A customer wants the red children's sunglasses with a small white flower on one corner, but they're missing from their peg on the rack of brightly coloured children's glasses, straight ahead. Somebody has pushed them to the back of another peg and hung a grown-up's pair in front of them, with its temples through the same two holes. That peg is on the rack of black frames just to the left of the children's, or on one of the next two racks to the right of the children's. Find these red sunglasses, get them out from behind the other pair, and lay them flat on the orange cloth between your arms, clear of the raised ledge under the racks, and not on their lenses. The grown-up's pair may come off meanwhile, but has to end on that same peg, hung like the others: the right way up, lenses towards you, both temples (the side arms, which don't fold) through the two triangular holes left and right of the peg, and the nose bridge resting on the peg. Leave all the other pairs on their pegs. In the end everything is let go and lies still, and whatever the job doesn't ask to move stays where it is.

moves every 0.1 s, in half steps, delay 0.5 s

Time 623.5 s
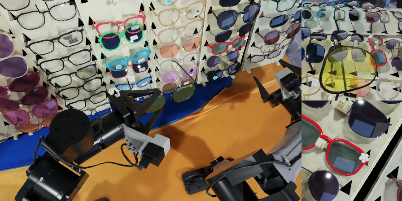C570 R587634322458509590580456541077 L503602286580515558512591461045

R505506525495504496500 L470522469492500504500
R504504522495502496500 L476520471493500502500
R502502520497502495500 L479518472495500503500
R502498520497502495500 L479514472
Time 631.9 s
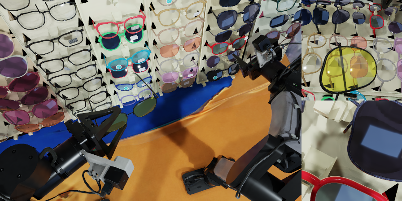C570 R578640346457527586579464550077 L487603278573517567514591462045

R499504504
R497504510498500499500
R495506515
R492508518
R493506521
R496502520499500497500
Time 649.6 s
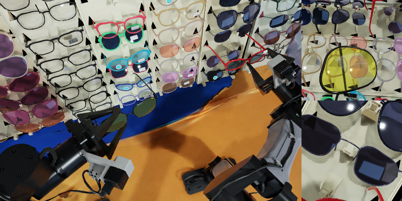C570 R579627328451501587579457545058 L487603278573517566514591462045

R511520493481514509500
R511520493481512509500
R509522490481512509500
R512518489481514509500
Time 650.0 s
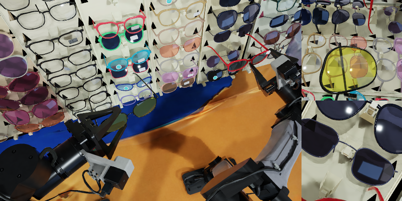C570 R580625326452503588579457545058 L487603278573517566514591462045

R511520493481514509500
R510522495481512509500
R510518495481512509500
R509518497483512507500
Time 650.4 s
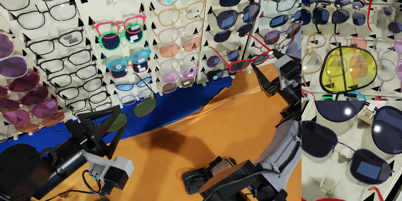C570 R581623325452504588579457545058 L487603278573517566514591462045

R509528499482512511500
R506534500482512511500
R506534500482512511500
R506534500482512511500
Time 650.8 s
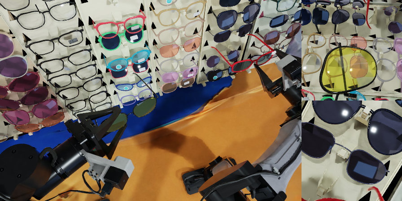C570 R582621324453505588578456544058 L487603278573517566514591462045

R506534500482512511500
R506534500482512511500
R506534500482512511500
R508532501482512509500
R508528501485510508500
R506526500487508507500
R508522501488508505500
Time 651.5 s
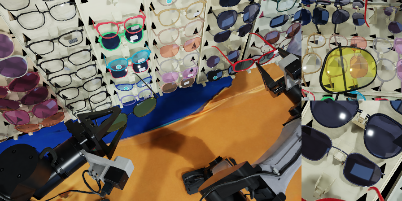C570 R582620324453505588578456544058 L487603278573517566514591462045

R508520502490508505500
R508520502491508503500
R508518502491508503500
R508518502491508503500
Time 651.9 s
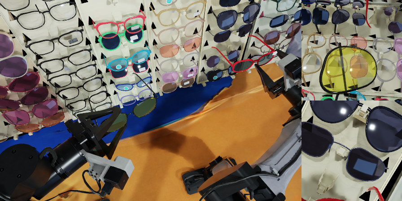C570 R582622323454507589580460544058 L487603278573517566514591462045

R508518502491508503500
R508518502491508503500
R508518502491508503500
R506516502492506504500
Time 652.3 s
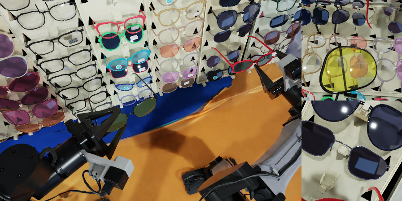C570 R582622323455507589580460544058 L487603278573517566514591462045

R504512501494504505500
R501510498
R501508498
R498508499
R498508499
R498508499
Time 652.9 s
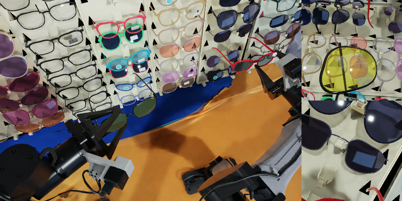C570 R583623324457509590581461543058 L487603278573517566514591462045

R499506497
R499506497
R498506499
R497506489
R494506479494500505500
R493498462495502503500
R491486449497502501500
R488468444503502497500
R480458445505500497500
R447452454509492497500
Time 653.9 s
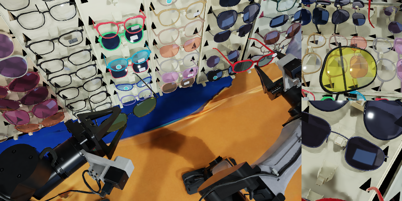C570 R583624323458510590582462542058 L487603278573517566514591462045

R422446461513486498500
R401446467516478497500
R396448471518476497500
R394454477518472497500
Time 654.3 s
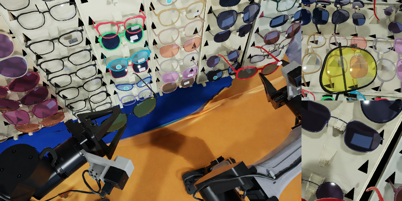C570 R585623315465515592584461538058 L487603278573517566514591462045

R417464482514478502500
R421476479511476506500
R421490477507476511500
R408494473506470508500
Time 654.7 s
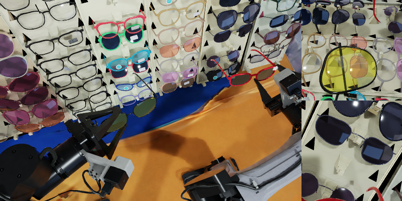C570 R575617310462514591580455540058 L487603278573517566514591462045

R420492475506474506500
R423494471506474506500
R422504467506472508500
R411512462504468508500
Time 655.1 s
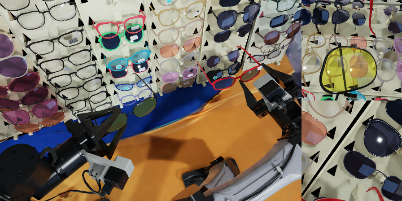C570 R563613307454512588572447545058 L487603278573517566514591462045

R430506469503472509500
R433510466502470507500
R435518467500468506500
R425528459501464504500
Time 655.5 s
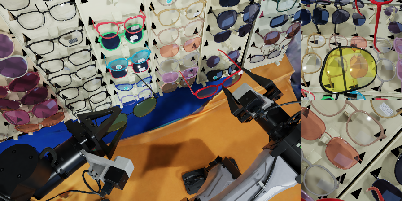C570 R551613303445511583564442550058 L487603278573517566514591462045

R423538453499460502500
R432540457501460498500
R452538472497468497500
R454550473497466495500
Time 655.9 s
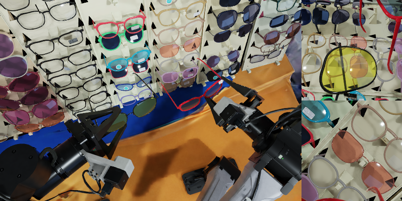C570 R540615298434511575556440558058 L487603278573517566514591462045

R455554475498464493500
R464548482497470495500
R465552485498470493500
R463556484499468491500
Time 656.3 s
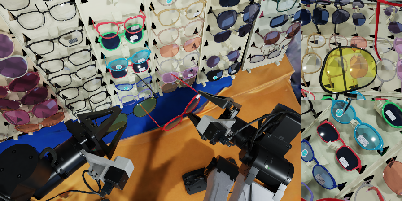C570 R527622290419512558541441569058 L487603278573517566514591462045

R468548488496472492500
R468554490494470492500
R464558493495468490500
R468556494494470492500
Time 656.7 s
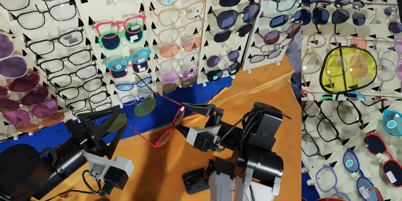C570 R521630286411516542526442577058 L487603278573517566514591462045

R467560492497470491500
R463560490499468491500
R466554489501470492500
R462556486499468491500
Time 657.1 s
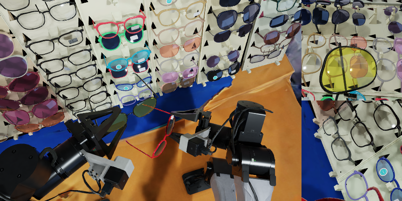C570 R515639282406521525509445583058 L487603278573517566514591462045

R459558485501466492500
R463552484502468494500
R457556484501468496500
R453552483503466499500
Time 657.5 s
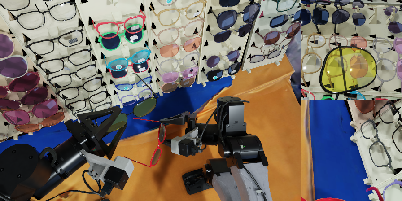C570 R509649279404528506491451587058 L487603278573517566514591462045

R454546481503468499500
R449546482500468500500
R443546482501468504500
R450534484502472507500
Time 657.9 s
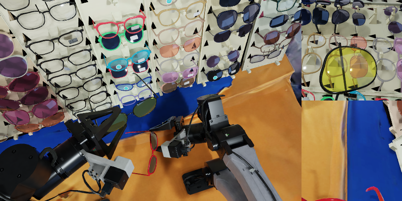C570 R504657276406532490475455586058 L487603278573517566514591462045

R461536490500480506500
R469534492502486507500
R478544491498490506500
R486550491498494506500
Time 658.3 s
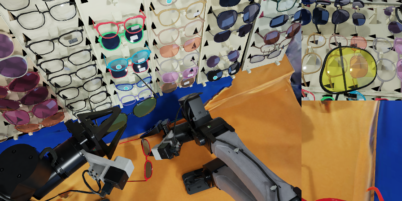C570 R496666272411535470457459581058 L487603278573517566514591462045

R492546498500496506500
R495544496501496504500
R495534496
R497530495
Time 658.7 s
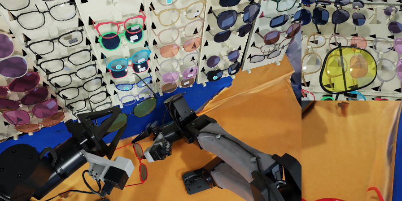C570 R492673270414535462450460577058 L487603278573517566514591462045

R498528493
R499530491
R501528490
R501524490
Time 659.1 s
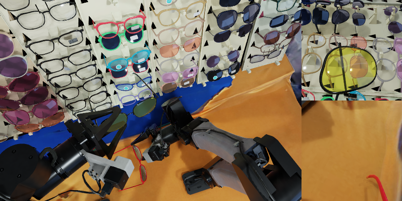C570 R491679271414533462451461578058 L487603278573517566514591462045

R504524489496498499500
R504526487495498496500
R505526485495498496500
R504520487
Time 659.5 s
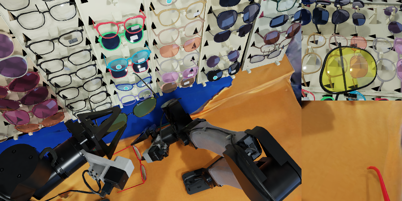C570 R491682271413533462451460577058 L487603278573517566514591462045

R504516489
R502514488
R502514488
R502514488
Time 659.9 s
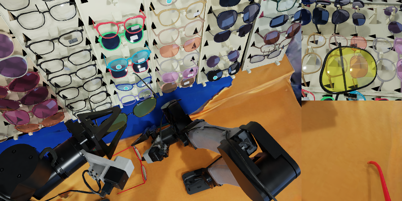C570 R491684271414533462451460578058 L487603278573517566514591462045

R502514488
R502514488
R502512488
R502512488
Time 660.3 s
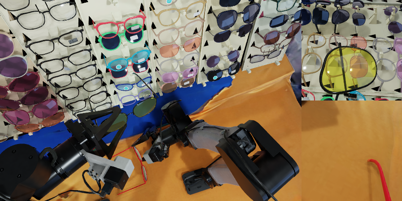C570 R491684270413533462451460578058 L487603278573517566514591462045

R502512488
R502512488
R502512488
R503512490
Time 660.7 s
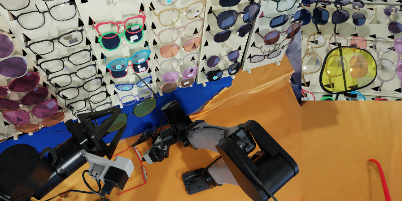C570 R491684270413533462451460578058 L487603278573517566514591462045

R502508492
R502506492
R504506493
R504506493
R504506493
R504506493
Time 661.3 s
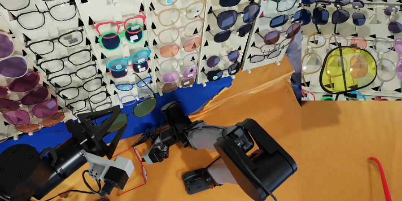C570 R491685270414533462451460577058 L487603278573517566514591462045

R504504493
R504504493
R504504493
R504504493
R504504493
R502504494
R502504494496498499520
R502504494496498499520
R501502496498498499513
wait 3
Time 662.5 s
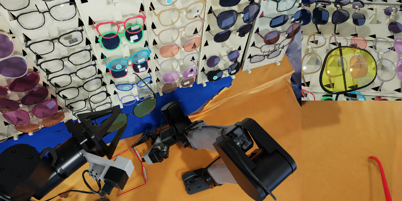C570 R491686270414533461450460577064 L487603278573517566514591462045

hold
hold
R501488503
R504480508501496504500
